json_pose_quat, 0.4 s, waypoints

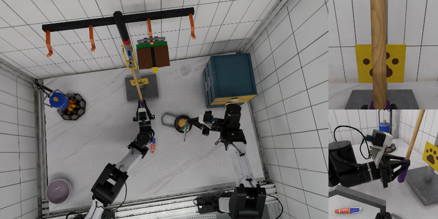R 398 -203 223, 30 94 -15, 95 -31 -2, 4. L 528 -6 138, 100 -1 8, -1 -100 -1, 20. Camera 283 -74 1164, 19 -3 -98, -14 -99 0
{"right": {"position": [0.398, -0.203, 0.223], "rotation": [0.392, -0.616, -0.440, -0.523], "gripper": 0.004}, "left": {"position": [0.528, -0.006, 0.138], "rotation": [0.003, 0.679, -0.007, 0.734], "gripper": 0.020}}

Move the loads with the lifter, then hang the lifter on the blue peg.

{"right": {"rotation": [0.393, -0.615, -0.440, -0.523], "gripper": 0.000}, "left": {"position": [0.453, -0.006, 0.171], "rotation": [-0.005, 0.679, -0.009, 0.734], "gripper": 0.019}}
